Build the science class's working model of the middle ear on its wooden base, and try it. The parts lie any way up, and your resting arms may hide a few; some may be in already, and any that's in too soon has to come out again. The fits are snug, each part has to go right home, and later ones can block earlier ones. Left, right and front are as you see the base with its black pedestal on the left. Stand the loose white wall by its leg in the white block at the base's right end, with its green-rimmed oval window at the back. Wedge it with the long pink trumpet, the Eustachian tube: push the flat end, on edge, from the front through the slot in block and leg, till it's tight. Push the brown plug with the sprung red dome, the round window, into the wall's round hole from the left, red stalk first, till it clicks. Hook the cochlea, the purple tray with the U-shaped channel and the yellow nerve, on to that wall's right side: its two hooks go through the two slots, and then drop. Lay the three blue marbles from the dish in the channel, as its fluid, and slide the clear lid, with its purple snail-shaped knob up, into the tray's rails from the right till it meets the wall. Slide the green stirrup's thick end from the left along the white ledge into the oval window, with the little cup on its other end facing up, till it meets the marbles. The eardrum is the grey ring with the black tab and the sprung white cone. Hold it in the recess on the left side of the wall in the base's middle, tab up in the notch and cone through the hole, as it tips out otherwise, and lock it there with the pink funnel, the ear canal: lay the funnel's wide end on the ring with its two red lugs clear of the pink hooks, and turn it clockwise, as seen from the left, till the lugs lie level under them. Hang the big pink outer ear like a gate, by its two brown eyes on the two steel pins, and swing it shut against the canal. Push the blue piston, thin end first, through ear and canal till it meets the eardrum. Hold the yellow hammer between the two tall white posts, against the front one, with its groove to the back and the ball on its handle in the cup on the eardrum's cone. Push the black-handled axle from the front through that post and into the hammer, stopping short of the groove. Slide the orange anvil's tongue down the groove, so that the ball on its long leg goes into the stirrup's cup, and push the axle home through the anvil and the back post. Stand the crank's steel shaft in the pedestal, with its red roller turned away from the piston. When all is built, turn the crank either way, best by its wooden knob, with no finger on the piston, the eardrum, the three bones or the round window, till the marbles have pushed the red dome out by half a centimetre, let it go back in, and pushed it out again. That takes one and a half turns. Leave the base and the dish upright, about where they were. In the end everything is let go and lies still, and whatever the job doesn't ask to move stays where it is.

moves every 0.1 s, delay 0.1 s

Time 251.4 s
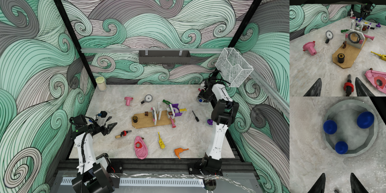C550 R621701410499597525578516440041 L450668342567536564569499428058

R515496516506505495500
R514496515506504495500
R513496515506503495500
R513495514506503495500
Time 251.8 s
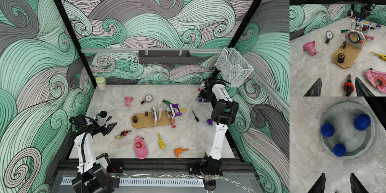C550 R622702411500597526577516438041 L450668342567536564569499428058

R512494513506502495500
R508495510504502496500
R505497507503501498500
R501498504
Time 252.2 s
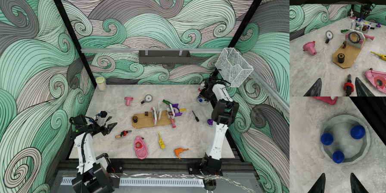C550 R625700414505595530576516437041 L450668342567536564569499428058

R499501501
R499501499
R499501499
R499501499
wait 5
R500509502
R501516504
R502520506
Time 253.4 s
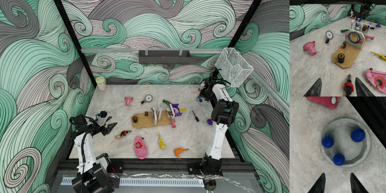C550 R625702415505595530576516437041 L450668342567536564569499428058

R502516505
R502512505
R502509505
R502510505
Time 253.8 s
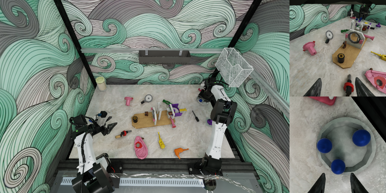C550 R626707416505595530576515437041 L450668342567536564569499428058

R502511505
R502511504
R501510504
R501508504
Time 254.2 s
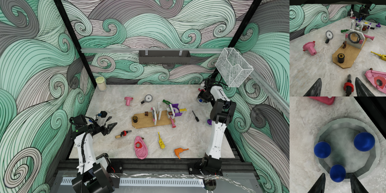C550 R626710417505595529576515437041 L450668342567536564569499428058

R501506503
R501504502
R500503501
R500502501
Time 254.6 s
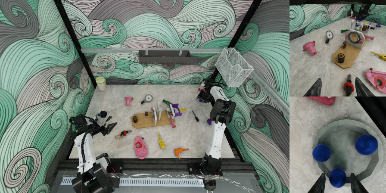C550 R627711418505595530576516437041 L450668342567536564569499428058

R500502501
R500502501
R500502500
hold
R500502499
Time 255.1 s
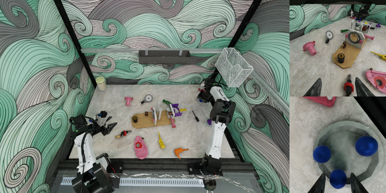C550 R627711418505595531576516437041 L450668342567536564569499428058

R499502499
R499502499
R499502498
R499502499
R499502499
hold
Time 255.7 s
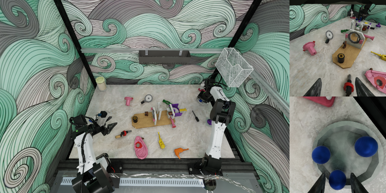C550 R627711418505595530576516437041 L450668342567536564569499428058

hold
R499500499499500500460
R500500499499500500460
R500500500499500500474
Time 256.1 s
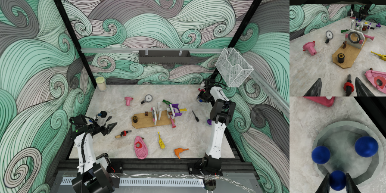C550 R627711418505595530576516437026 L450668342567536564569499428058

R499499500500500500474
R499499500500500500474
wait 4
R500490498499500500490
R499481497
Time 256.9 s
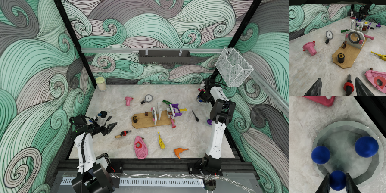C550 R627711418505595530576515437026 L450668342567536564569499428058

R500473499
R500468502
R486471501501495499490
R471478498500491499490
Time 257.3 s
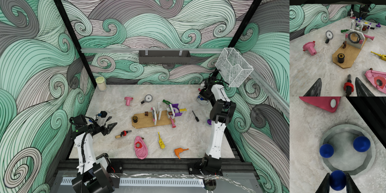C550 R627704418505595531576516437026 L450668342567536564569499428058

R473487494499492499490
R465479494500489498490
R463467495503488497490
R465456496506487496490
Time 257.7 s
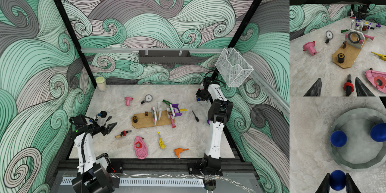C550 R617707416502597524582512445026 L450668342567536564569499428058

R463450495507486496490
R463449494507486496490
R465455492506487496490
R465459487505487496490
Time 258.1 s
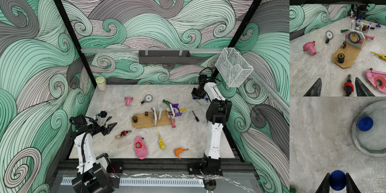C550 R604698415500596528590512458026 L450668342567536564569499428058

R464461484504486496490
R466461484505487496490
R466459484506486496490
R466459482506486495490
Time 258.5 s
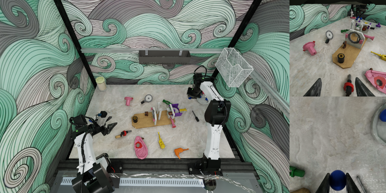C550 R592692411498596528595510471026 L450668342567536564569499428058

R468461482506487495490
R468463479505486496490
R468465477505486496490
R470467476505486496490
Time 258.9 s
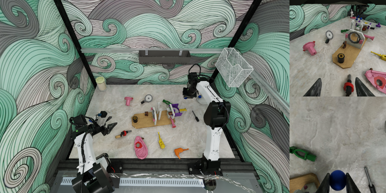C550 R580686405496596528599508486026 L450668342567536564569499428058

R469470473506486496490
R469471472506485496490
R471473473507485496490
R474475477508486497490
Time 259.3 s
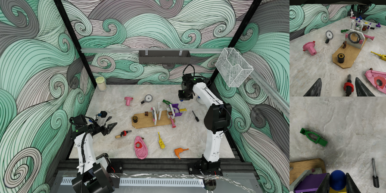C550 R569683396494596527600505503026 L450668342567536564569499428058

R479479479508488498490
R483481483508490498490
R486481488508491498490
R491481494508494499490
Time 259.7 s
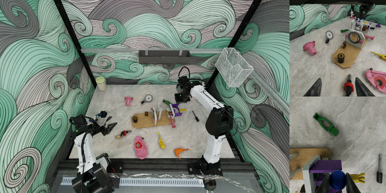C550 R562683388493596526599503515026 L450668342567536564569499428058

R493482495508495500490
R495483495508496500490
R494483494508496500490
R493482495508496500490
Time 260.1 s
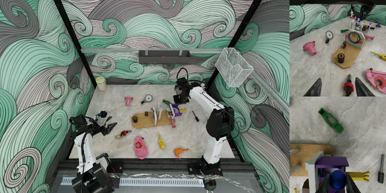C550 R560683386493596526598502519026 L450668342567536564569499428058

R493483495508496500490
R494483495508496500490
R495484495508496500490
R496482498508497501490
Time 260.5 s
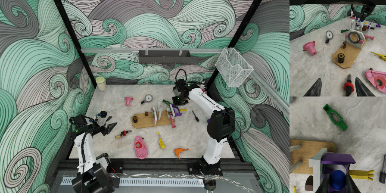C550 R558684384493596526597501524026 L450668342567536564569499428058

R498481501508498501490
R499481503508499501490
R499482502507500501490
R500482501507500501490
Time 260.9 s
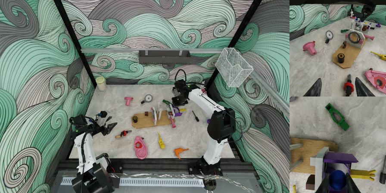C550 R558684383492596527597501525026 L450668342567536564569499428058

R500482501507500501490
R500484501506500501490
R499489502504500501490
R499497501
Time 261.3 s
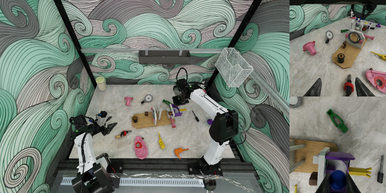C550 R558678384491594533597501525026 L450668342567536564569499428058

R500502501
R500503500
R500503500
R500503500
R500503500
R500503500
R500503500
R500503500
R500502500
R500511502
R500517503500500500490
R500519503
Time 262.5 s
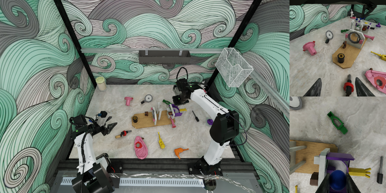C550 R558680384491594533597501525026 L450668342567536564569499428058

R500517503
R500512505
R500511504
R500510503
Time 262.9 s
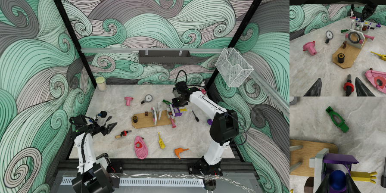C550 R558685383491594532597500525026 L450668342567536564569499428058

R500507503
R500507503
R500507503
R500509502
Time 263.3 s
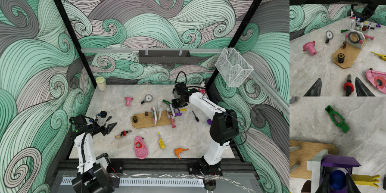C550 R558687384491594533597501525026 L450668342567536564569499428058

R501507502
R500504503
R500502503
R501502502
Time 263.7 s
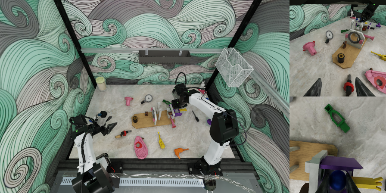C550 R558689384491594533597501525026 L450668342567536564569499428058

R501502501
R501502501
R501502501
R500502501
R500502500
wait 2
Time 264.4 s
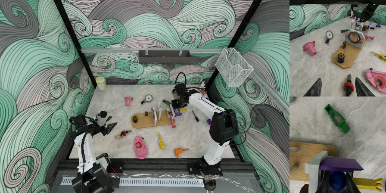C550 R558689384491594533597500525026 L450668342567536564569499428058

hold
R500500500499500500514
R500500500499500500508
R499500500499500500507
hold
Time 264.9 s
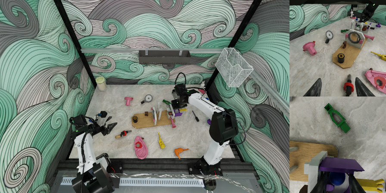C550 R558690384491594533597500525034 L450668342567536564569499428058

R499498500
R500498500
R500498500
hold
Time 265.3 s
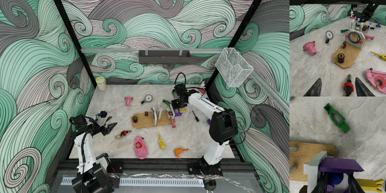C550 R558690384492594532597500525034 L450668342567536564569499428058

hold
hold
hold
hold
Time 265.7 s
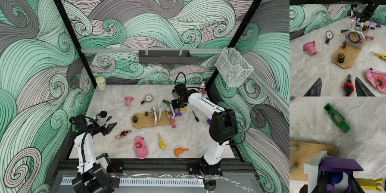C550 R558689384492594532597500525034 L450668342567536564569499428058

hold
R500495501
R500492500
R500489500
R500489499
R501488497
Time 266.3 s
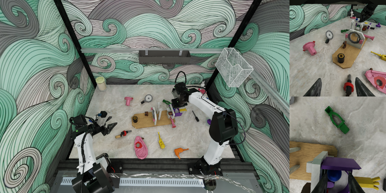C550 R558687384491594533597500525034 L450668342567536564569499428058

R501486496
R501480496
R500474498
R508477511503504501500
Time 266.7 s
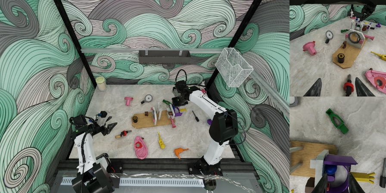C550 R557681385491594533597500525034 L450668342567536564569499428058

R518487522504508503500
R519500519502508502500
R523506525503510503500
R522505530506511504500
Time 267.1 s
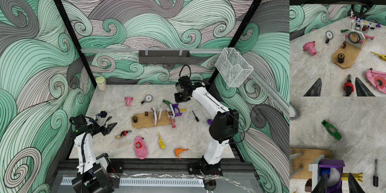C550 R562677390492593536598501519034 L450668342567536564569499428058

R524501538510512506500
R527501542511513506500
R529502542512513506500
R528503540511512506500
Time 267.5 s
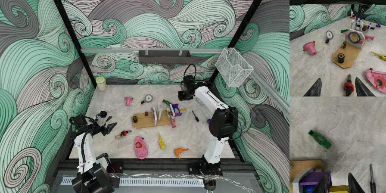C550 R572681400494590542600504506034 L450668342567536564569499428058

R529505537511512506500
R531508535510512505500
R531508533510512505500
R533511530510512505500
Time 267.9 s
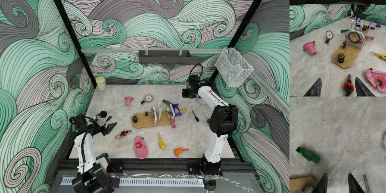C550 R581683408496587548600507496034 L450668342567536564569499428058

R534513527510512505500
R534516524509511504500
R536520521507511504505
R536522519507511504505
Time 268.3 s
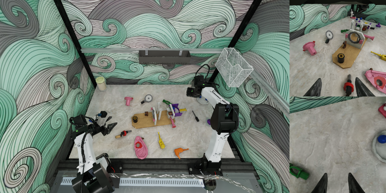C550 R594687416500583556598511483036 L450668342567536564569499428058

R536521517507511504500
R537521514507511504500
R538520514508511503500
R538519512508510503500
